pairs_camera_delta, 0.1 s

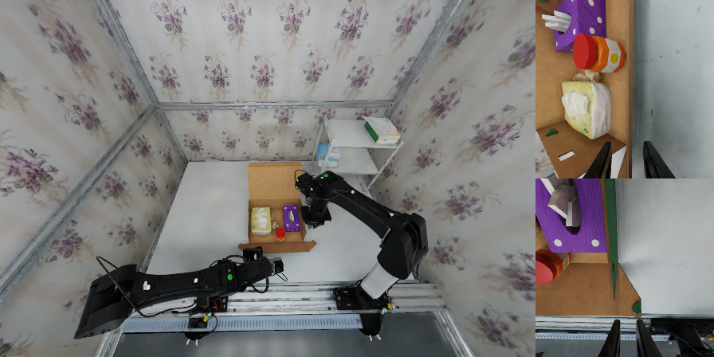R 180 192 687, 0 74 67, 100 -2 2, 15. L -33 302 688, 29 -6 95, 1 100 6, 28. Camera 788, 1 -64 -77

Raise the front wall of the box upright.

R: rotation rx=+0.1 ry=+0.0 rz=+0.1 grip=+1 | L: position x=-2 y=+2 z=+3 rotation rx=-0.1 ry=-0.5 rz=+0.1 grip=+1
